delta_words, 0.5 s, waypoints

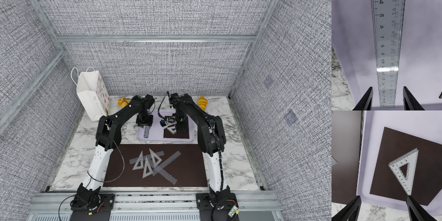R 78 791 509, -2 100 -3, -21 3 98, 69. L -128 841 552, 5 100 -1, 100 -5 -6, 43. Camera 876, 0 77 64, 100 0 0

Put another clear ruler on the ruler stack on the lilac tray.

R right 1 down 1 away 1 cw 5 open 1 L down 1 tipaway 0 open 1
